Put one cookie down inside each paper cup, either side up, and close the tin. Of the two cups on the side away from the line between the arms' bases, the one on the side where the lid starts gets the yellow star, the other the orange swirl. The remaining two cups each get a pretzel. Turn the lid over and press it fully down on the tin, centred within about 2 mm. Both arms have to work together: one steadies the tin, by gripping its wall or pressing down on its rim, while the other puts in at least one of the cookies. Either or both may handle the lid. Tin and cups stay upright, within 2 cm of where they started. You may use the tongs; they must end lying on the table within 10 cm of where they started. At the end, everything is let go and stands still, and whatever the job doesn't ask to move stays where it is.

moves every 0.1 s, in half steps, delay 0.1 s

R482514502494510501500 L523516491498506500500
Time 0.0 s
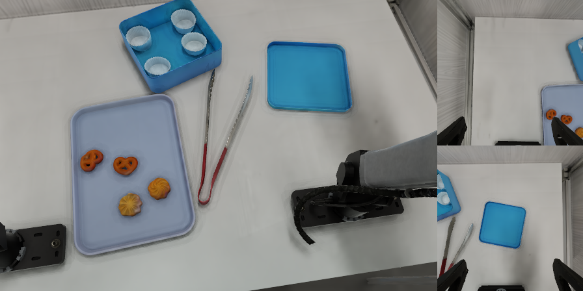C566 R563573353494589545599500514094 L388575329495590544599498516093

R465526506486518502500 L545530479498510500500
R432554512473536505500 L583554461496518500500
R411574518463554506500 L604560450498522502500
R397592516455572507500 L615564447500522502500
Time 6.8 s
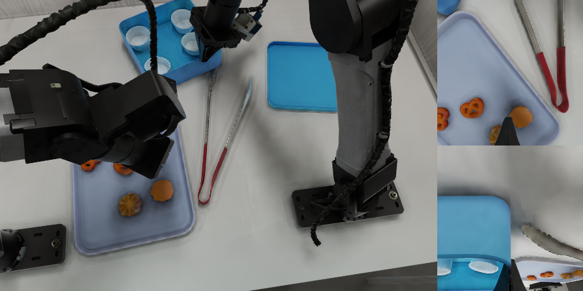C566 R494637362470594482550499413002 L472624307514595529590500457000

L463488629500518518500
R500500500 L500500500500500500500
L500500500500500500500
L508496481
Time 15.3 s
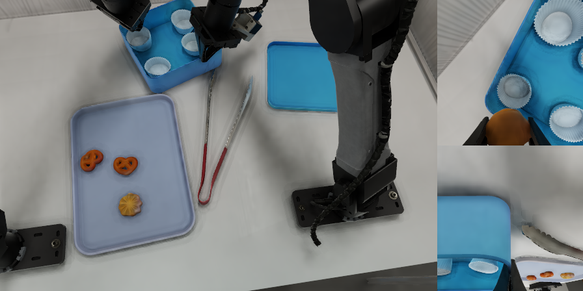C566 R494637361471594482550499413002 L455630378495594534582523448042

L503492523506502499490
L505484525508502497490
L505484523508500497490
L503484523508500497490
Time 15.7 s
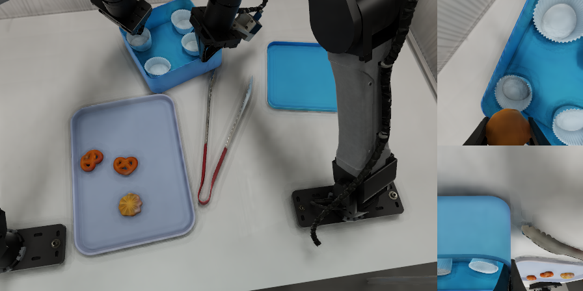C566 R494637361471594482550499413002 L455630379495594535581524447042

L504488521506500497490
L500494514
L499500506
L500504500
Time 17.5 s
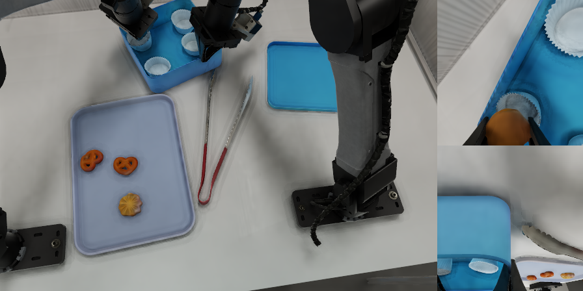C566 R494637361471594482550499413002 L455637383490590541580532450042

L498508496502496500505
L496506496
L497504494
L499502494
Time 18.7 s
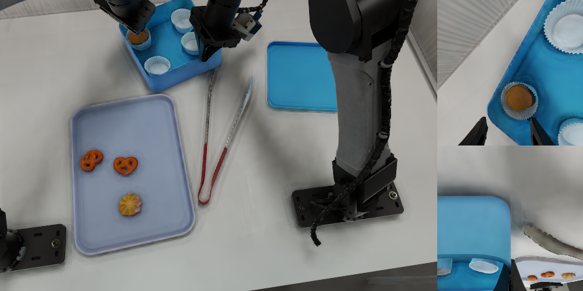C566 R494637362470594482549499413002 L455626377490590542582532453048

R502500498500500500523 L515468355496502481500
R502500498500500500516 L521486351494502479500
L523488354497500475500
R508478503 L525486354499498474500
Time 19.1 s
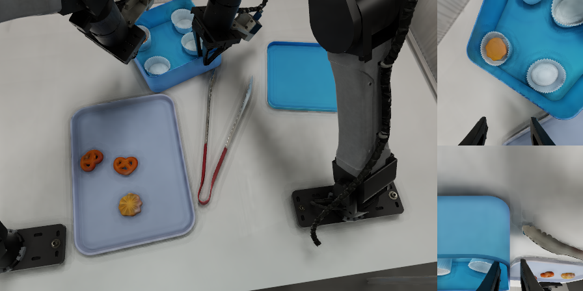C566 R494637361471594482550499413024 L455625348495592538583525450048

R515454508 L525486352499498472500
R541420513502496498500 L525494352499496472500
R558390521506490499500 L523504350497496473500
R605408512509474495500 L519514349495496475507
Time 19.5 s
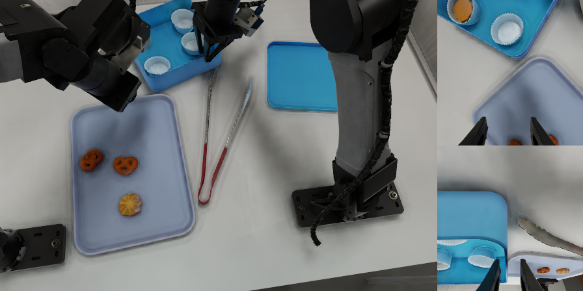C566 R497631363472594480552498415024 L457625326504592539584518449048

R641432496513458489500 L517518351493494475507
R665460481516444484500 L515522353493492475508
R672480473516436480500 L513522354493490477500
R670490477518430480500 L509530368494488479505
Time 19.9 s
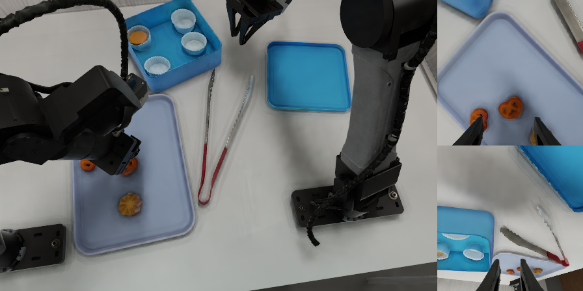C566 R519624363480596480567499426024 L460629300515592535584507446057

R669494481522426482500 L503536382496486481500
R669498487526426485500 L497548423497484488500
R666500491528426487500 L497554457499482490500
R663504499532424488505 L501534490501482490500
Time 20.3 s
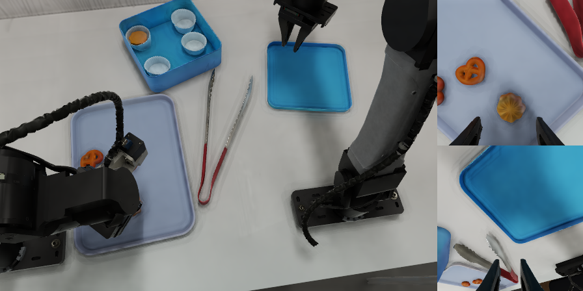C566 R545625358491598482587498450024 L460638283519593533584501446060

R661508504536424488505 L504514500503488492500
R650526507533426490500 L510498503503494494500
R640540512533430490500 L506494505
R594554519527446491500 L500496502
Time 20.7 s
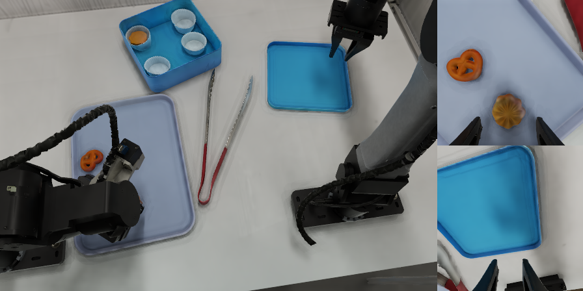C566 R569630354497599490597501478028 L461640283520592534587498451060

R556558524523460493500
R525534531521474492500
R512516532519484496500
R511504525515494496500
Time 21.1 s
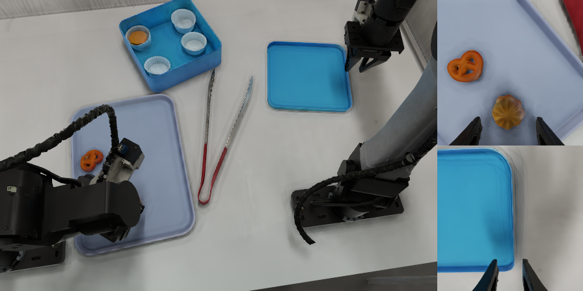C566 R575637355499600496600500493028 L461640283520591535588499452060

R508500517510498497500
R507500511506500497500
R507500509506500499500
R505500507 L504498500
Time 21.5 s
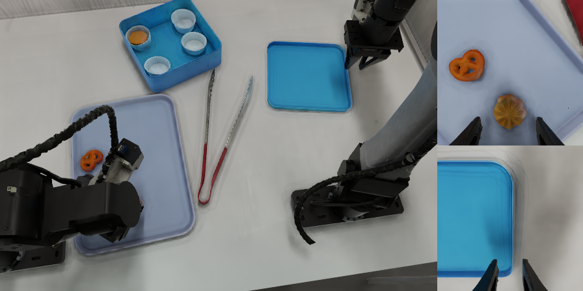C566 R575637356500600498600500495028 L460640283519592535588500452060

R504498504 L504498500
R502496502 L504496500
R502496502 L504498500
R502496500
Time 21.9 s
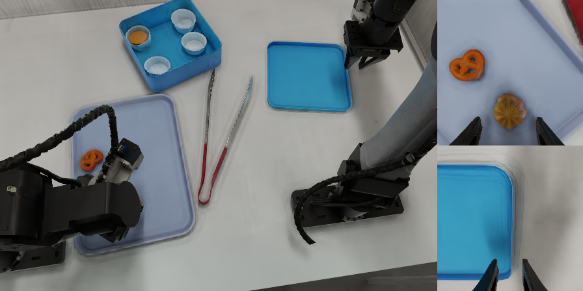C566 R575638357500600499600500495028 L460640283520592535588500452060

R500496500
hold
hold
hold
hold
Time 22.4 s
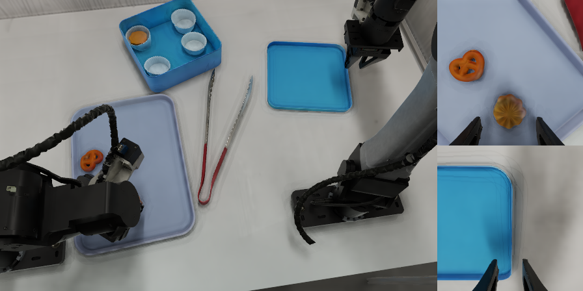C566 R575637357500600500600500495028 L460639283520592535588500452060

hold
hold
L502514502
L502528502
L500536502
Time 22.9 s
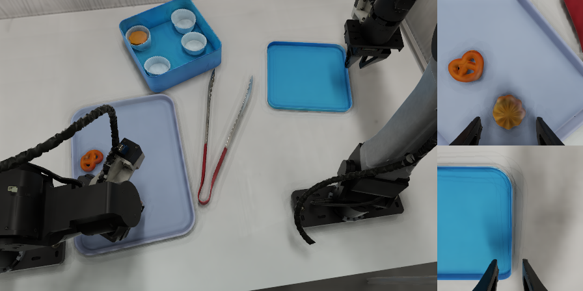C566 R575637357500600500600500495028 L461640283520591535587499451060

L494542499
L492538499
L494532499
L494524499
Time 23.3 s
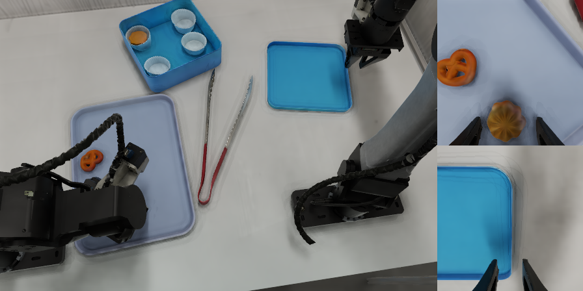C566 R575637357500600500600500495028 L462645283520591535587499451060

L492518499
L490514499
L486512498
L484514498
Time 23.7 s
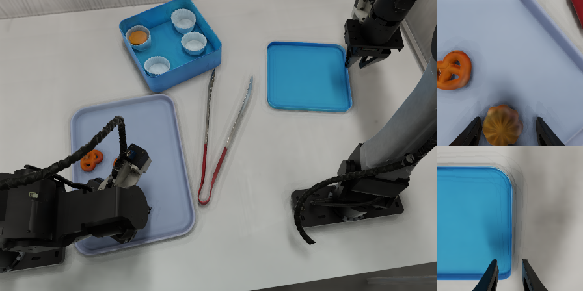C566 R575637357500600500600500495028 L462646283521591535587498451060

L486512498500502504495
L492506499500500502495
hold
hold
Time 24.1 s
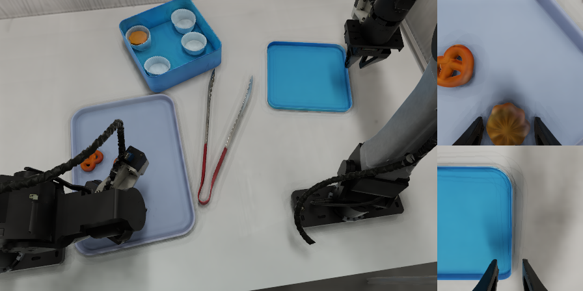C566 R575637357500600500600500495028 L461647283520591535587500451056

hold
hold
L498500500500500500460
L498500500500500500460
L498500500500500500460
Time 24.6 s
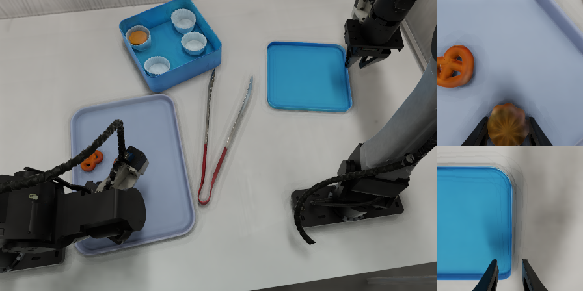C566 R575637357500600500600500495028 L461647283520591535587500451044

L498500500500500500460
L498500500500500500460
L500472500
L500446500
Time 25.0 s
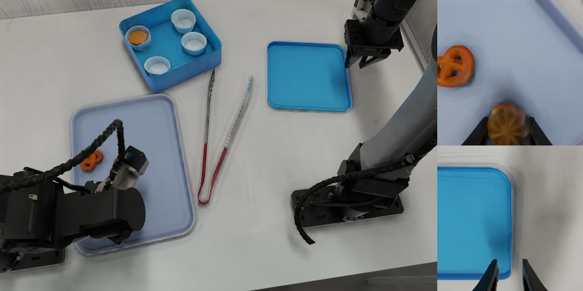C566 R575637357500600500600500495028 L460647283520591535587500451044

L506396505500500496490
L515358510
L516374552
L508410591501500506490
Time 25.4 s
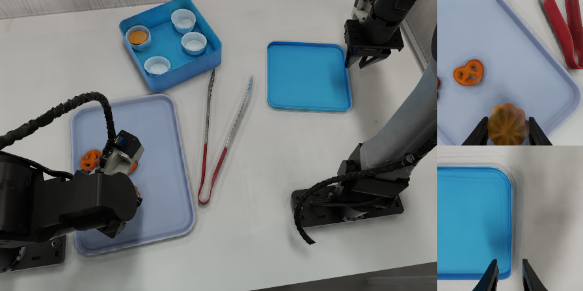C566 R575637357500600500600500495028 L464628286526589537588494452037

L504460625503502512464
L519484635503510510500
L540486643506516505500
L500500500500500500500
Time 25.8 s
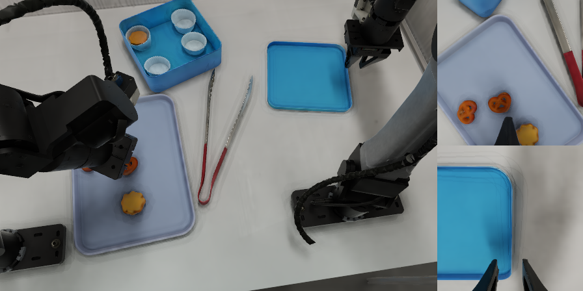C566 R575637357500600500600500495028 L461626309514591538592503460000

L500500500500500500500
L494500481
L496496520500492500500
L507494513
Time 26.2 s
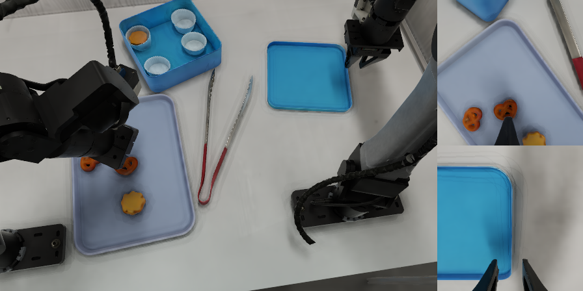C566 R575637357500600500600500495028 L459627308513592538592504461000

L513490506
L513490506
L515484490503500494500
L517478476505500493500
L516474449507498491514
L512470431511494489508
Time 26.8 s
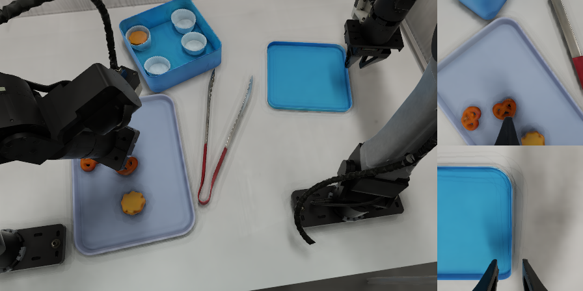C566 R575637357500600500600500495028 L462625305515591539591502458003

L505494420512490487530
L493524419511484489523
L486562430509480493540
L490576443511480491527
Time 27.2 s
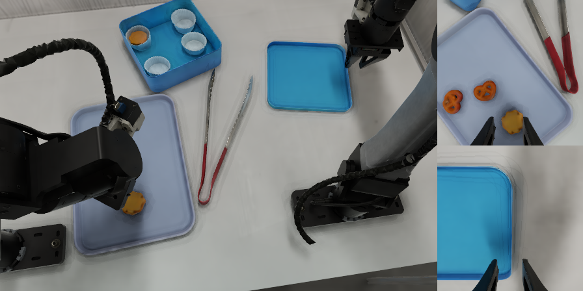C566 R575637357500600500600500495028 L464627289520588542590500456044

L497572471509480489517
L503564492507482489500
L507534507505484489500
L509514507505490489500
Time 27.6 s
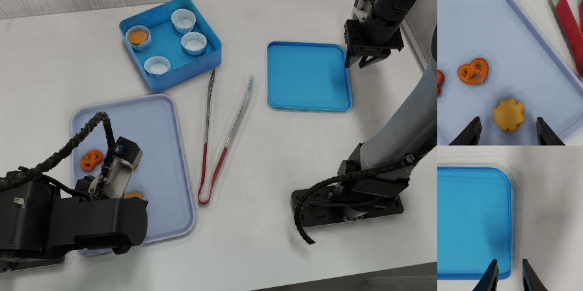C566 R575637357500600500600500495028 L462638284519587545592501461061

L509502507505494491500
L501502506504496496500
L495504506
L493504505
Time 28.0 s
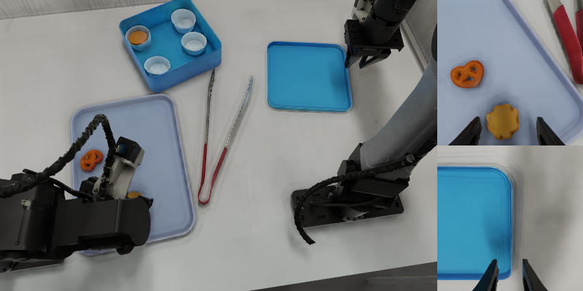C566 R575637357500600500600500495028 L464638285521586547593497463061

L494504503
L494504501
L496502502
hold
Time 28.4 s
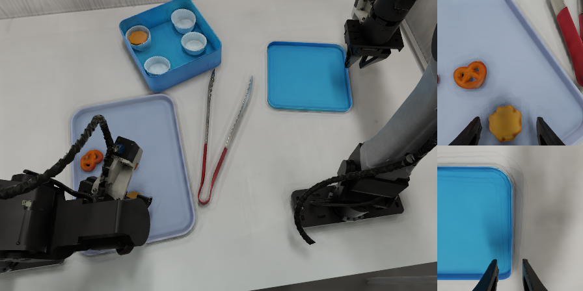C566 R575637357500600500600500495028 L463639286520585548593498464061

hold
hold
L495506491
L490510485502504502500
L491522487
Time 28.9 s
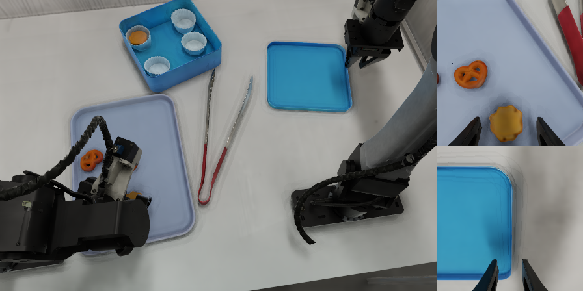C566 R575637357500600500600500495028 L463639285520585548593499463061

L495532493
L500532500
L506528501
L512518501501500494500
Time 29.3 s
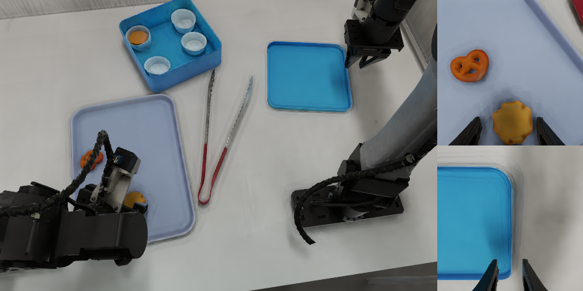C566 R575637357500600500600500495028 L461645284518586548593502462061

L512514499501500494500
L510508501
L506502501
L506500499
